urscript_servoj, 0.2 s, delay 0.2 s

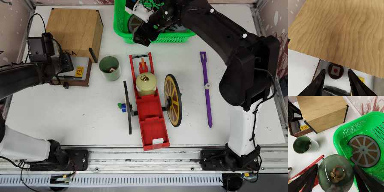R joints 30 126 114 -46 -19 -27, 454 10 155, 26 53 -80, 89 -46 -1, 80. L joints 3 94 43 -1 -6 -8, 386 344 49, 59 15 -79, 22 -97 -1, 52. Camera -1 0 700, 34 0 -94, 0 -100 0
servoj([0.5203, 2.1924, 1.9933, -0.8027, -0.3355, -0.4715]) # right
rq_move(21) # right
servoj([0.0504, 1.6415, 0.7443, -0.0099, -0.1054, -0.1402]) # left
rq_move(104) # left

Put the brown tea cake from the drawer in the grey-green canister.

rq_move(55) # right
servoj([0.0559, 1.6997, 0.7161, 0.0830, -0.1119, -0.1626]) # left
rq_move(102) # left
